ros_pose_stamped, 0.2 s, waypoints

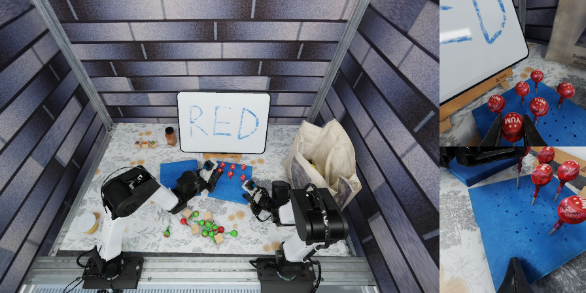R 275 -182 31, 53 68 -51, 80 -60 4, 0. L 364 -69 89, 69 -70 -18, -72 -69 -6, 24. Camera -142 -76 873, 64 0 -77, 0 -100 0
right_pose: {position: {x: 0.2749, y: -0.1821, z: 0.0312}, orientation: {x: -0.772, y: -0.396, z: -0.451, w: 0.207}}
right_gripper: {position: 0.0000}
left_pose: {position: {x: 0.3641, y: -0.0686, z: 0.0892}, orientation: {x: 0.699, y: -0.319, z: 0.597, w: 0.230}}
left_gripper: {position: 0.0237}

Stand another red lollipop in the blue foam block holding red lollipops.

right_pose: {position: {x: 0.2663, y: -0.1838, z: 0.0197}, orientation: {x: -0.790, y: -0.387, z: -0.423, w: 0.215}}
left_pose: {position: {x: 0.3642, y: -0.0694, z: 0.0742}, orientation: {x: 0.707, y: -0.321, z: 0.588, w: 0.227}}
left_gripper: {position: 0.0000}
